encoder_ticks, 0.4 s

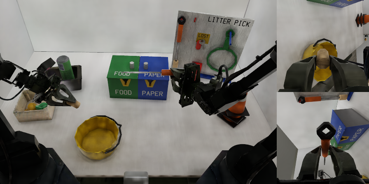R joints 28 -4 71 6 -58 92, 327 -123 220, 90 40 -17, -18 0 -98, 20. L joints 23 1 50 -49 67 62, 250 237 154, 7 -71 -70, -18 -70 69, 23. Camera -257 -6 697, 72 1 -70, 1 -100 0
2370,2000,2858,2117,1388,3089,20,2312,2062,2612,1492,2810,2757,23

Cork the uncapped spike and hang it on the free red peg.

2370,2000,2858,2117,1388,3089,0,2260,2182,2538,1319,2952,2804,0
